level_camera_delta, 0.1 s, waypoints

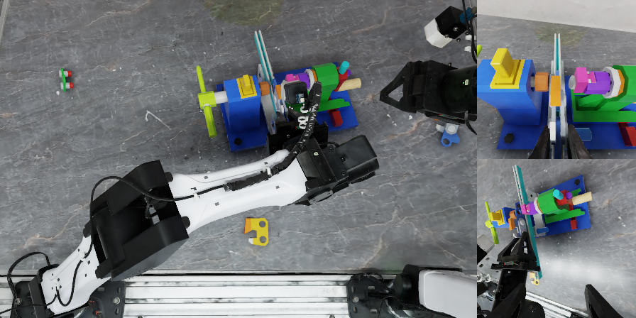R 257 565 288, -40 86 31, 91 42 1, 60. L 93 698 318, -19 50 84, 98 -1 22, 18. Camera 815, 1 95 32, 100 -1 0

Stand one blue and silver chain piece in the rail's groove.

R500500500501500500500 L501509500500500500495
